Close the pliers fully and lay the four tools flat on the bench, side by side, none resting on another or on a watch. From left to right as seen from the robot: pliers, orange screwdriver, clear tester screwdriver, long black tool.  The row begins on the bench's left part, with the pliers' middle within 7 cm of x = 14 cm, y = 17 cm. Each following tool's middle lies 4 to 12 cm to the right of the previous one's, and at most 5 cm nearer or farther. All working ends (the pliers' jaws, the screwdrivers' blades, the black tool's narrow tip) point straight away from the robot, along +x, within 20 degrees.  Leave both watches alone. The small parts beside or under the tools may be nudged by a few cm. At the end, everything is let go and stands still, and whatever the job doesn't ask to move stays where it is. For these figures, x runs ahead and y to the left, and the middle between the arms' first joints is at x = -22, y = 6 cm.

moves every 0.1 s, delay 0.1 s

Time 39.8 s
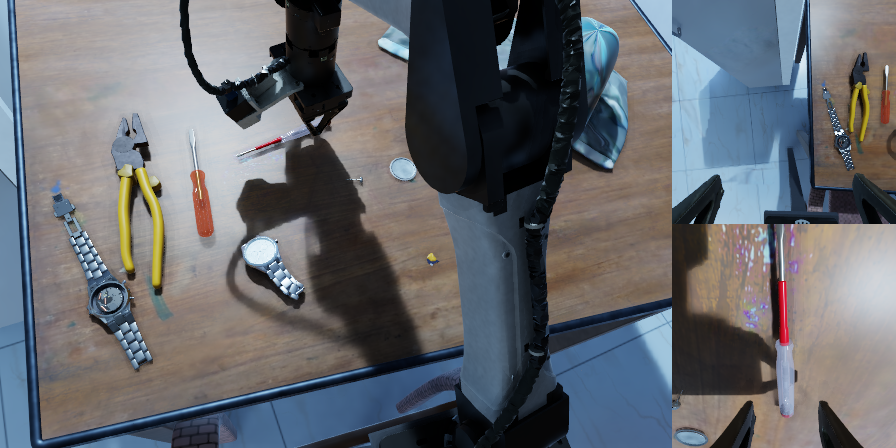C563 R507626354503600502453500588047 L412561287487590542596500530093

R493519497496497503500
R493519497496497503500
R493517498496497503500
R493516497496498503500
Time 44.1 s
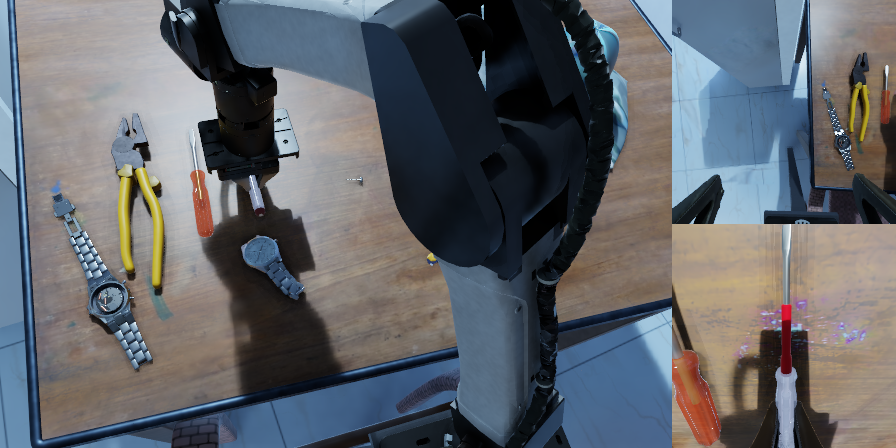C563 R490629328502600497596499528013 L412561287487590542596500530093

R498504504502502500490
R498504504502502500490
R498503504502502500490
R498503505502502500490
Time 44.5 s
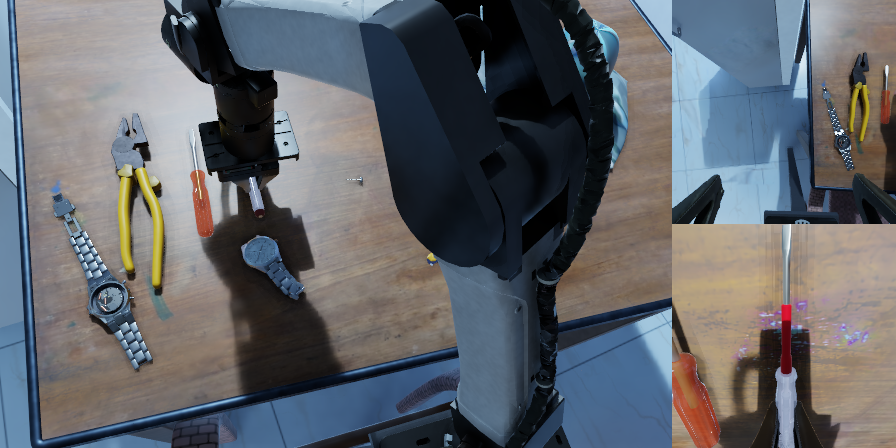C563 R490629327502600497596499527013 L412561287487590542596500530093

R498503505502502500490
R498503505502502500490
R498502504
R498501503
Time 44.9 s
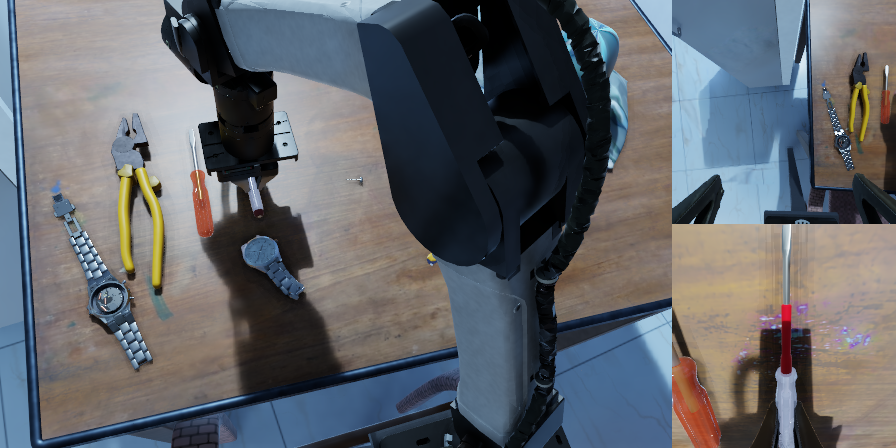C563 R489630328501600498596499527013 L412561287487590542596500530093

R499500502
hold
hold
hold
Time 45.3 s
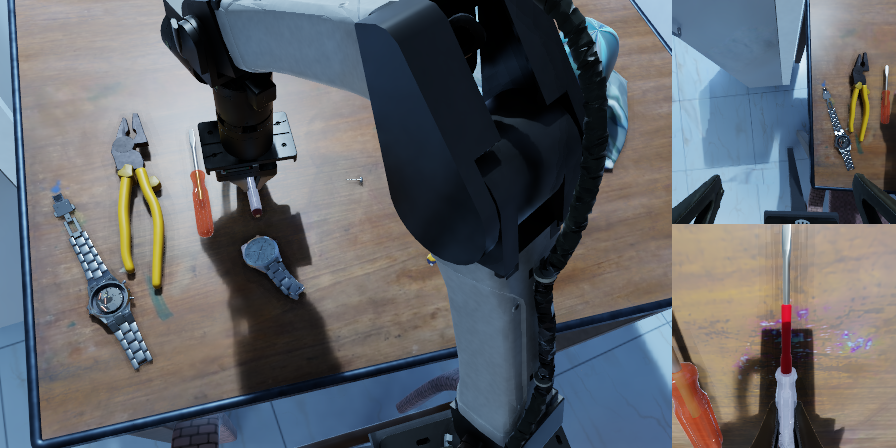C563 R489630328501600498597500525013 L412561287487590542596500530093

hold
R500499500501500500531
R500498500501500500531
R500485500501500500524
R501472500
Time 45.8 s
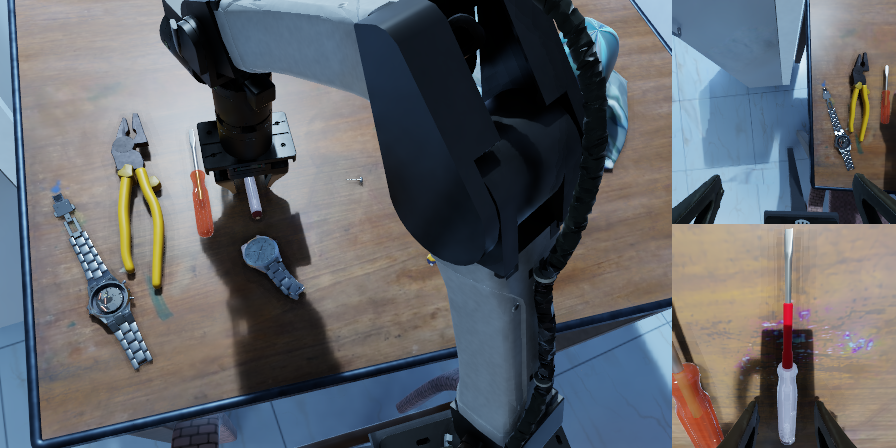C563 R489630328501600499597500526042 L412561287487590542596500530093

R501457501
R501446501
R510447503
R521452504500499500500
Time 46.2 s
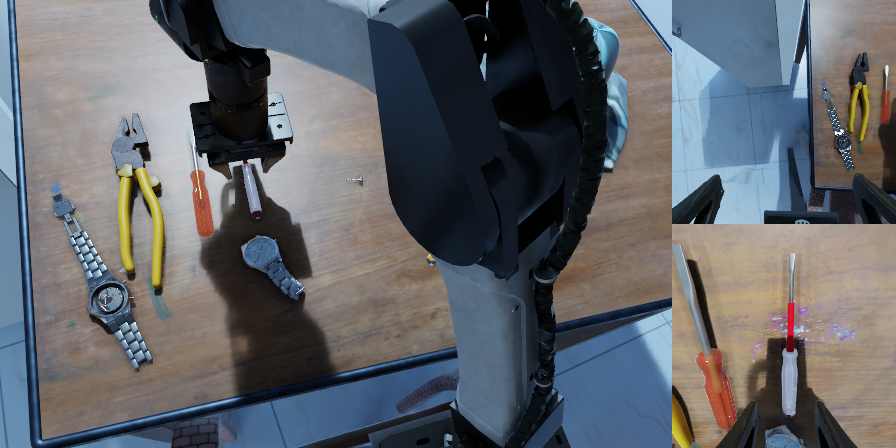C563 R488622330501600499597500526042 L412561287487590542596500530093

R544465515500498499500
R563476526500497499500
R579483536500495500500
R584486539501492500500
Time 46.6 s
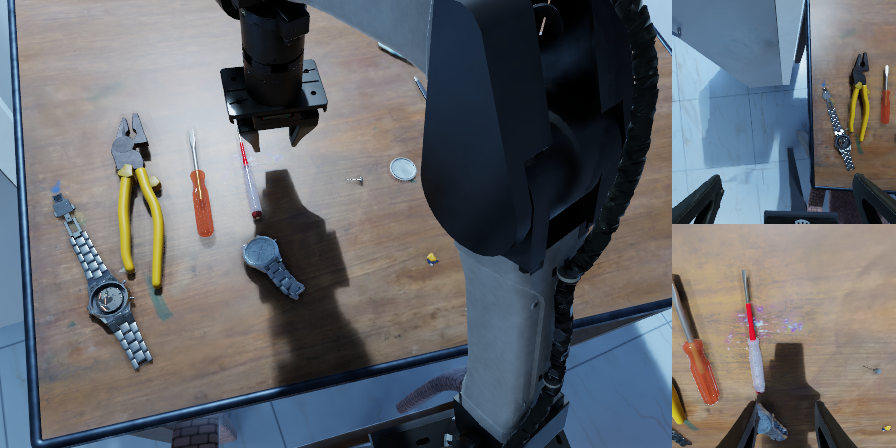C563 R499615336501600498597499524042 L412561287487590542596500530093

R583488538501489500500
R580488537501488501500
R577489542503487501500
R577494547503487501500
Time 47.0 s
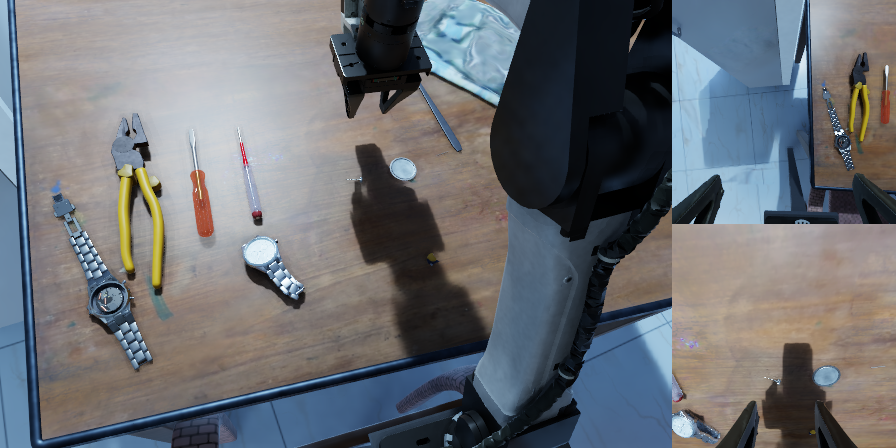C563 R527612350500600499597500525042 L412561287487590542596500530093

R571507543502487500500
R564514539502488499500
R543521519499489500500
R525524505497491500500
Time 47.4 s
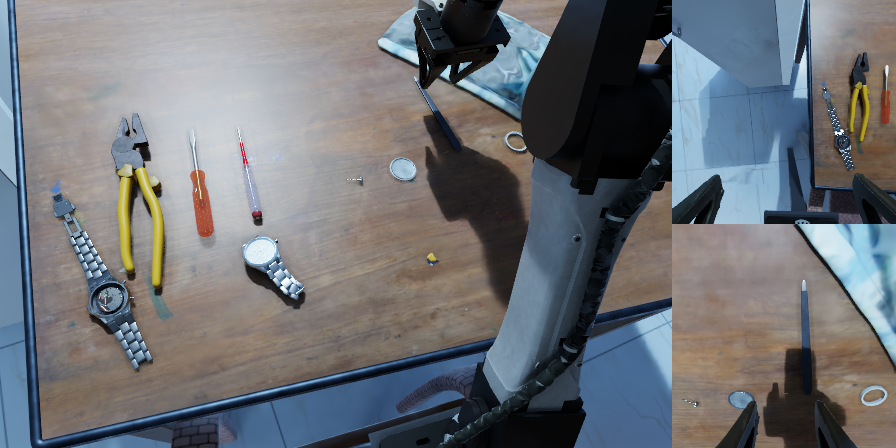C563 R552615364501600503596498529042 L412561287487590542596500530093

R509519496496492501500
R502514495497494501500
R501509496498496501500
R501506497498497501500
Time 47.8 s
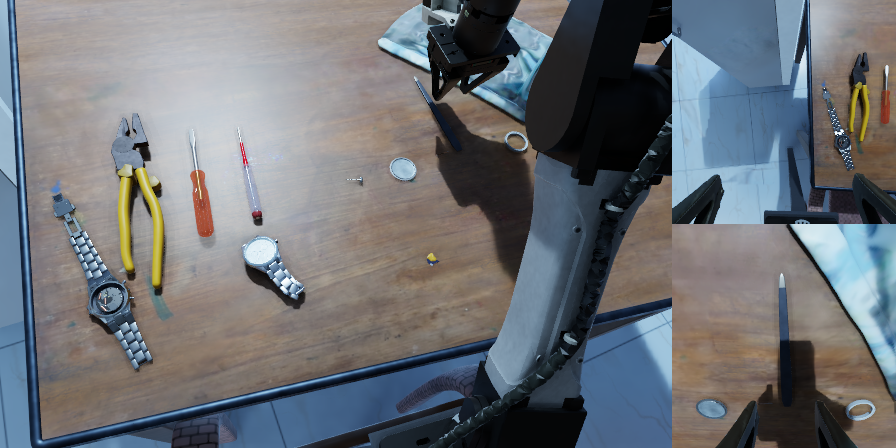C563 R556620364501600500594499535042 L412561287487590542596500530093

R501504498
R501503498
R501502498
R501502499
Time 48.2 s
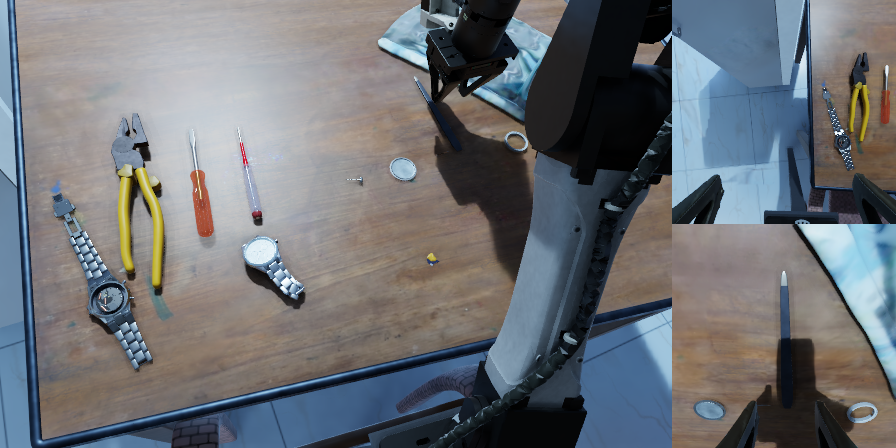C563 R556621364501600499593499536042 L412561287487590542596500530093

R501502499
hold
hold
hold
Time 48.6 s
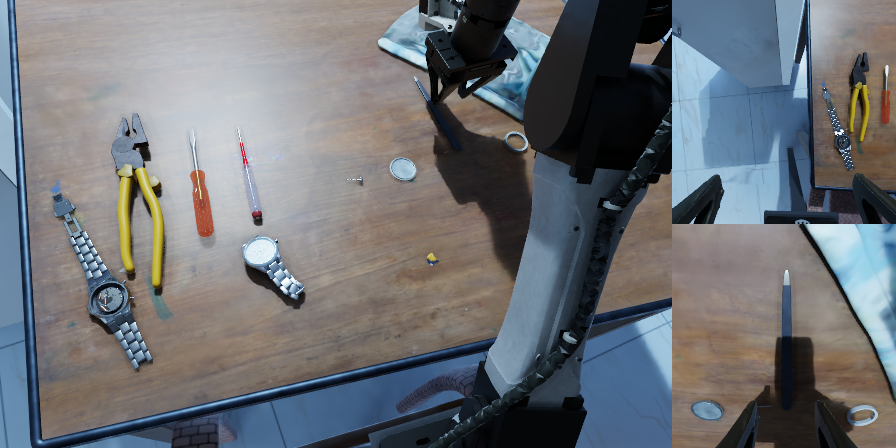C563 R556622364501600499593499537042 L412561287487590542596500530093

R499498499
hold
hold
hold
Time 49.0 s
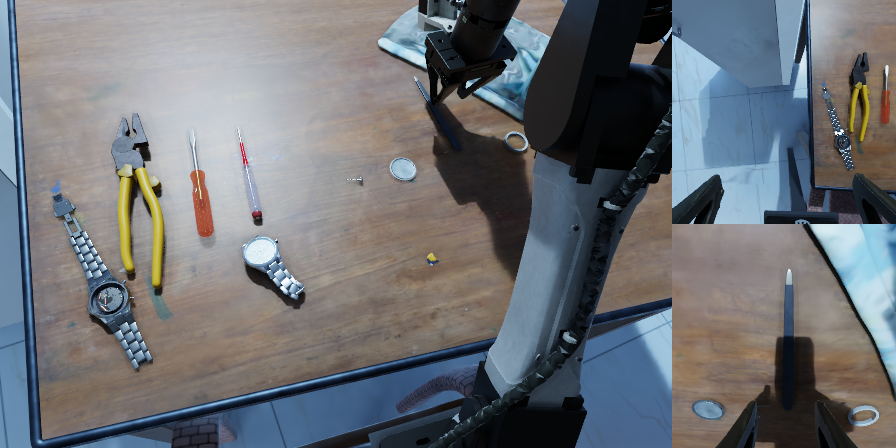C563 R556622364501600498593500538042 L412561287487590542596500530093

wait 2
R501508506503500500500
R502518511505500500500
R502524507504500500500
R502527502501500500500
R502523500
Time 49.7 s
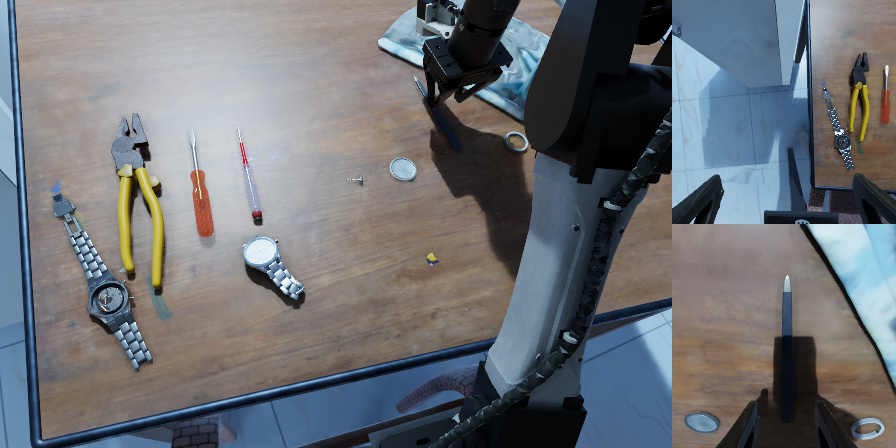C563 R556626364500600500593500537042 L412561287487590542596500530093

R501519501
R501516500500500500500
R500513499
R501511499
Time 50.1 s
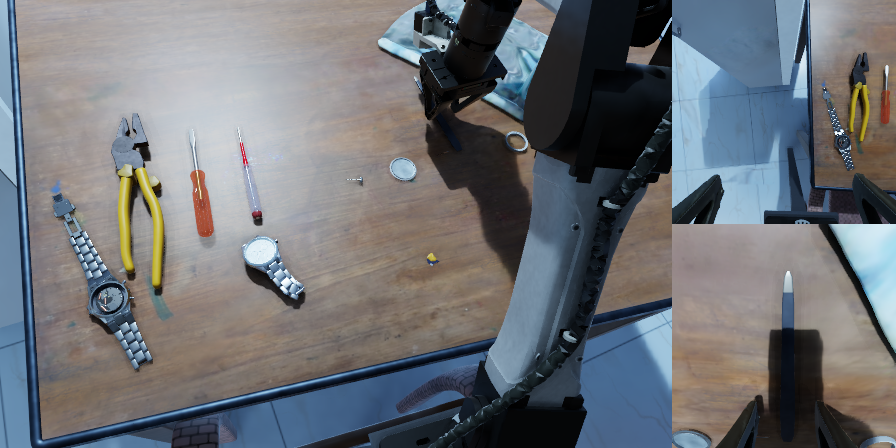C563 R556630364500600500593500537042 L412561287487590542596500530093

R501509498
R500507499
R500506500
R500506499
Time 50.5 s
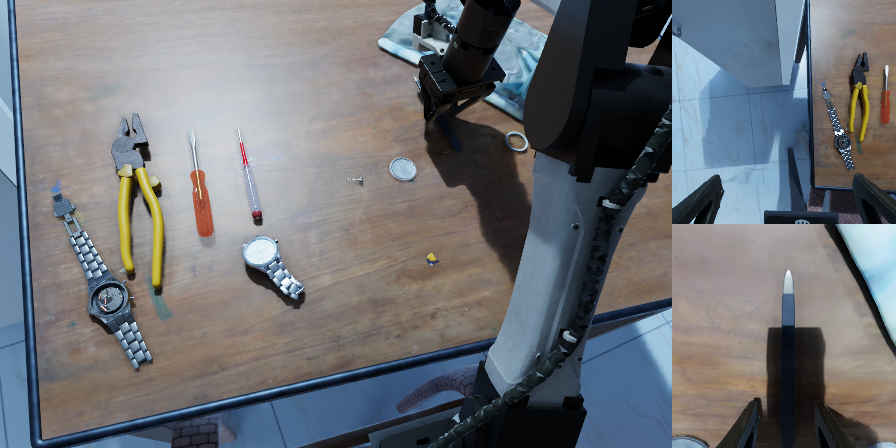C563 R556631364500600500593500537042 L412561287487590542596500530093

R500506499
R500505499
R500503500
R500502500
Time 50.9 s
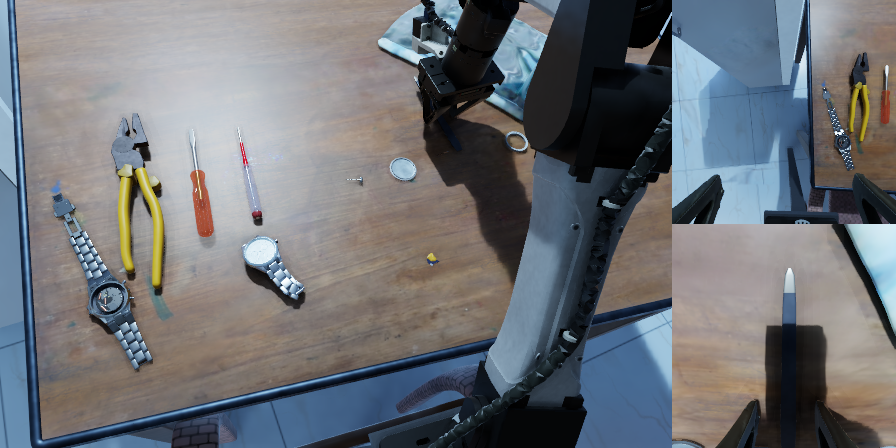C563 R556632364500600500593500537042 L412561287487590542596500530093

hold
hold
hold
hold
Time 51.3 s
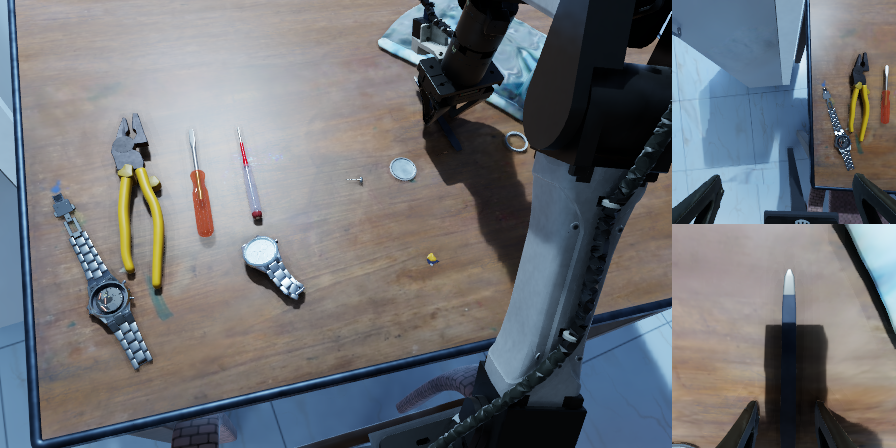C563 R556632364500600500593500537042 L412561287487590542596500530093

hold
R500502500
R501504500
R500506500
R500508500
R500510499
R500512498
R500500500
hold
R500499500
hold
R500499501501500500460
R500499501501500500460
R500500501501500500479
R500497500500500500491
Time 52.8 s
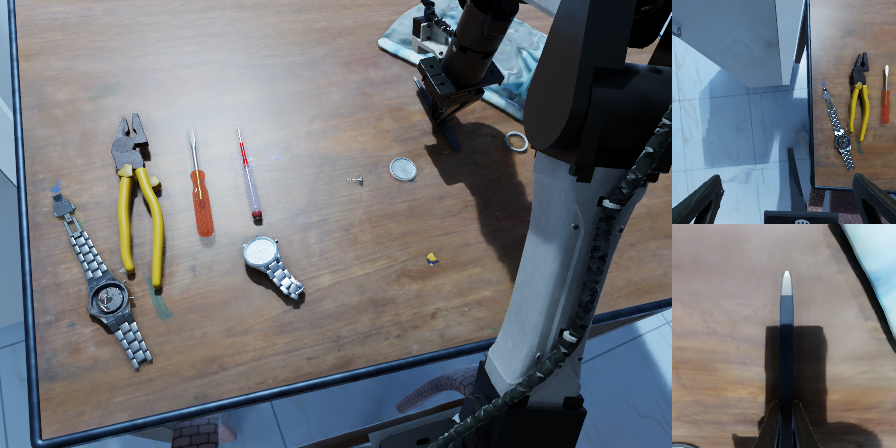C563 R556632364500600500593500537011 L412561287487590542596500530093

R500497500500500500491
R500497500500500500491
R500497500
R500497500
R500497500
R500497500
R500497500
R500497500
R500498501
R500498501
R500498502
